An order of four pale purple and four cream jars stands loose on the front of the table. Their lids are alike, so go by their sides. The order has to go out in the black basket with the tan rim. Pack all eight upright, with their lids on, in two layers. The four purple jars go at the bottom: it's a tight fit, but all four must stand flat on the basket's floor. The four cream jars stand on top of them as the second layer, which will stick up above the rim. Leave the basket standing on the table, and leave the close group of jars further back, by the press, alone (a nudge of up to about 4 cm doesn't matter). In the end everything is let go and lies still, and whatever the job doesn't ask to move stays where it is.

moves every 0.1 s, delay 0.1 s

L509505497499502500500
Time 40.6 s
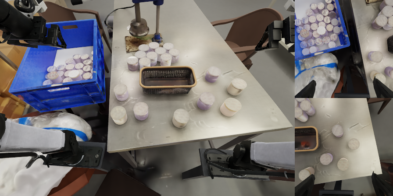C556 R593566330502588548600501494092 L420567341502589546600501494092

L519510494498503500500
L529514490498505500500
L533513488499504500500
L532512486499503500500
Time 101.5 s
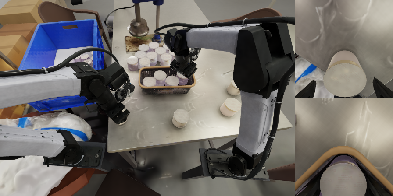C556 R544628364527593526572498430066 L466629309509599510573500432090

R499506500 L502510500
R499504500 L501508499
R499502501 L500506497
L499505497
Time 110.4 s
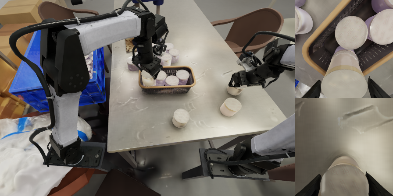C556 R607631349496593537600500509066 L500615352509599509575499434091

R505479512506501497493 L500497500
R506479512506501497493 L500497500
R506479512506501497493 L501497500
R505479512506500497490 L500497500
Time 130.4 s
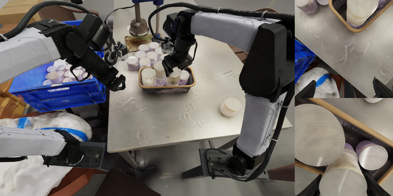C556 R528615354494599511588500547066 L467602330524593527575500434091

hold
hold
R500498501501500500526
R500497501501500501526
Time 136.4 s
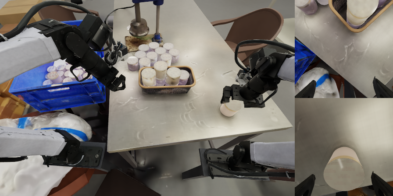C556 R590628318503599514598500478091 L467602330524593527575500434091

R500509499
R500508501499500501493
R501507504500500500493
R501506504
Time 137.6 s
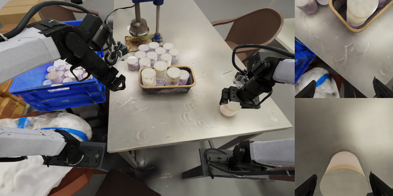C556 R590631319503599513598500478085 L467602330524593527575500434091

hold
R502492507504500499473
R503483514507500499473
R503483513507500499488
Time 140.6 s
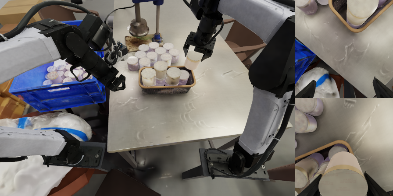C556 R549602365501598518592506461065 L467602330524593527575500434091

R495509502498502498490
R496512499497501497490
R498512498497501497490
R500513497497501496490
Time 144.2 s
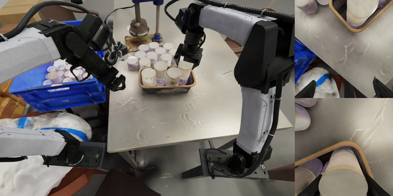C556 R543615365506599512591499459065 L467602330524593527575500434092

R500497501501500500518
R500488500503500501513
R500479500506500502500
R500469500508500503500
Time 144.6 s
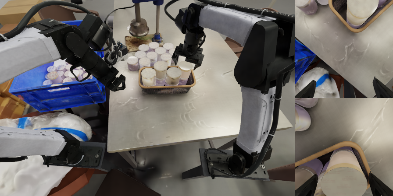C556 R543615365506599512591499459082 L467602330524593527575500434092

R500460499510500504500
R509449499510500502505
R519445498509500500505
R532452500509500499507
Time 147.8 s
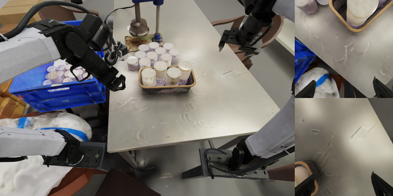C556 R588595362516593534591499459091 L467602330524593527575500434092

R498502501
hold
hold
hold
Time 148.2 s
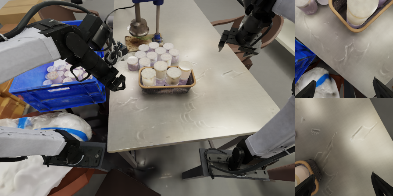C556 R588595362515593534592500460091 L467602330524593527575500434092

hold
hold
hold
hold
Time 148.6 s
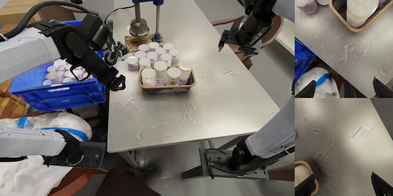C556 R588595362515593534592500460091 L467602330524593527575500434092

hold
hold
hold
hold
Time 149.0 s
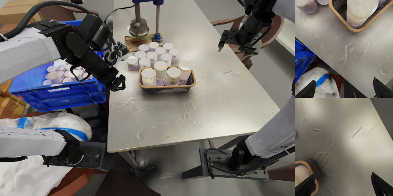C556 R588595362515593534592500460091 L467602330524593527575500434092

hold
hold
hold
hold
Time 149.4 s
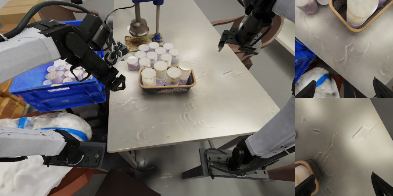C556 R588595362515593534592500460091 L467602330524593527575500434092

done
